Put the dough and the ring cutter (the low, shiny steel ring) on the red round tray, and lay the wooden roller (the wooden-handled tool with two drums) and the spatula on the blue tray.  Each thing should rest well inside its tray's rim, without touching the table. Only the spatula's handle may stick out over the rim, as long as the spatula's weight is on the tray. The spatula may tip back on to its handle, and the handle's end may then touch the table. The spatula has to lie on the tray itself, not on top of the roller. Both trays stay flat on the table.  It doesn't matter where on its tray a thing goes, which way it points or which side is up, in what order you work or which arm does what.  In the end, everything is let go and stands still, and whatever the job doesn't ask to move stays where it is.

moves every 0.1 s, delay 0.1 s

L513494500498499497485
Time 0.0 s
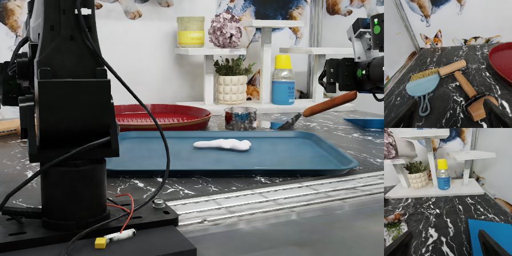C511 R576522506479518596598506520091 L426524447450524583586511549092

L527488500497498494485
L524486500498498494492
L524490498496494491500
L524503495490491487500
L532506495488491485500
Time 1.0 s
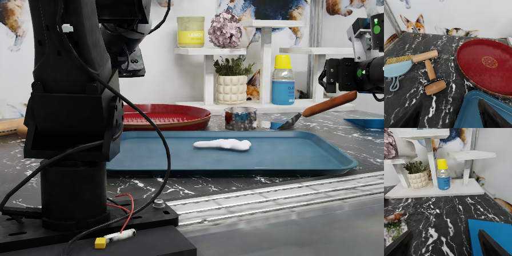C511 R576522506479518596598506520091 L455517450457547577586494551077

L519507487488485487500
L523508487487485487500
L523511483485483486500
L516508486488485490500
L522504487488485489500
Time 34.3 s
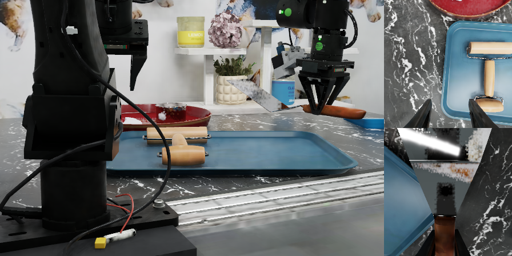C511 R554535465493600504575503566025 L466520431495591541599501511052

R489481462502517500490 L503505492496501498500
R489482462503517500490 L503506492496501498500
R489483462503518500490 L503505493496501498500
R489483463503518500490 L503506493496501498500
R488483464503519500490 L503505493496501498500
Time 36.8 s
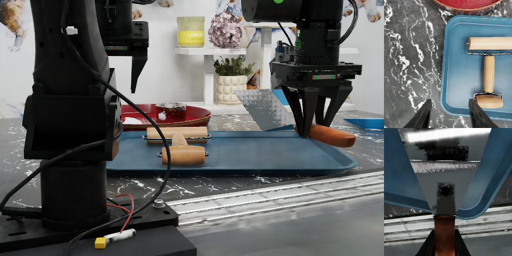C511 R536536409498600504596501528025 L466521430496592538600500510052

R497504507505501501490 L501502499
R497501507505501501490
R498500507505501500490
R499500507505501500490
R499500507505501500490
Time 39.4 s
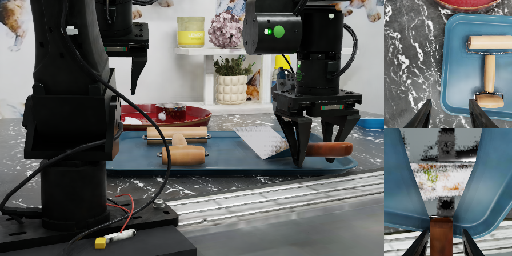C511 R537545410499600505596499527047 L466521429496592538600500510052

R495510507505501501500
R495498506505501501500
R495485506505500501500
R498466506505500501500
R500448506504501502500
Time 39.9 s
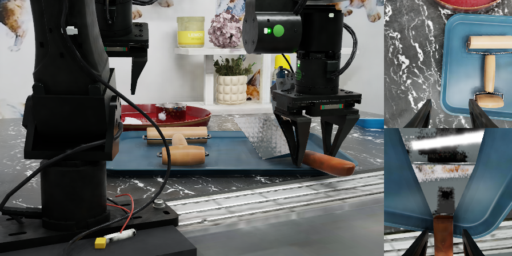C511 R536543410499600505596500527047 L466521429496592538600500510052

R510441508504501501500
R521442512504501500500
R527460515505501497500
R527476515505501496500
R522486513505500496500
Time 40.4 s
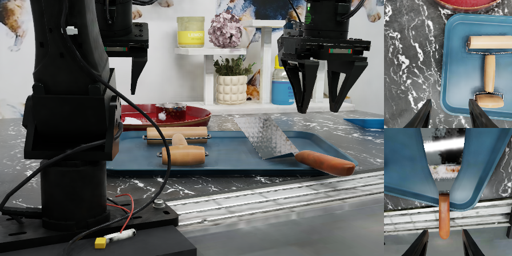C511 R540525411495600505596503527047 L466521429496592538600500510052

R517489512504501498500
R514491511504500498500
R514494511504500499500
R513495511504500499500
R514496511504500499500
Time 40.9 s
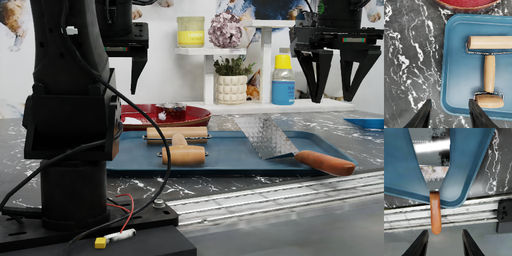C511 R544523413496600505596502527047 L466521429496592538600500510052

R511495510504500499500
R508496509504500499500
R506497508504500499500
R505497508504500499500
R505497507504500499500
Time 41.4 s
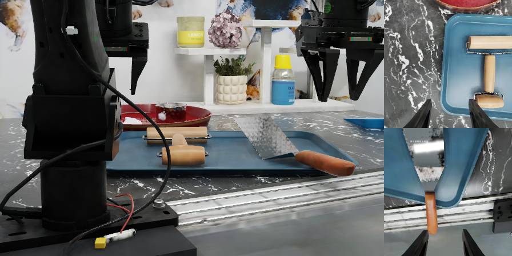C511 R546523414497600506596502527047 L466521429496592538600500510052

R504497507504500499500
R504497507504500499500
R504496507504500499500
R504497507504500499500
R504497507504500499500
R504497507504500499500
R504497507504500499500
R504496507504500500500
R503497506503500500500
R502497504
R501498503
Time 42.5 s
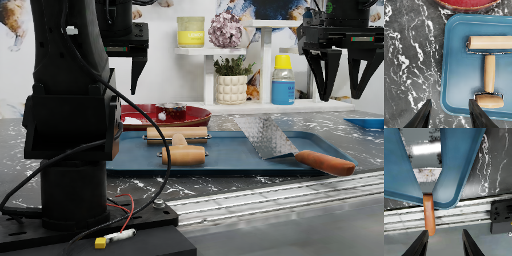C511 R547523415497600508596501527047 L466521429496592538600500510052

R501498503
R501498503
R501498503
R501498502
R501498502
R501498502
R501498502
R500498501
R500499501
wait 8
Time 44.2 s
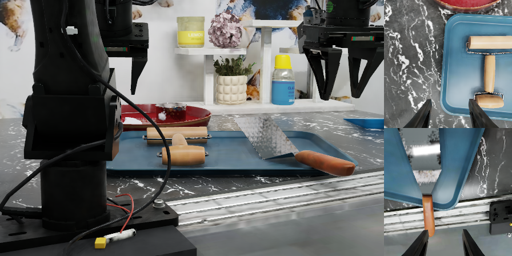C511 R547522415497600509596500527047 L466521429496592538600500510052

hold
hold
hold
hold
hold
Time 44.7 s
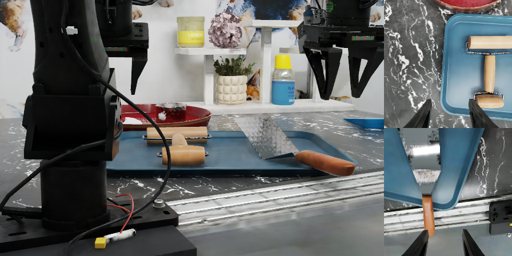C511 R547522415497600509596500527047 L466521429496592538600500510052

hold
hold
hold
hold
hold
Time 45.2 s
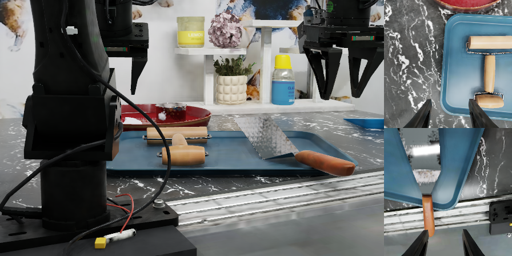C511 R547522415497600509596500527047 L466521429496592538600500510052

done
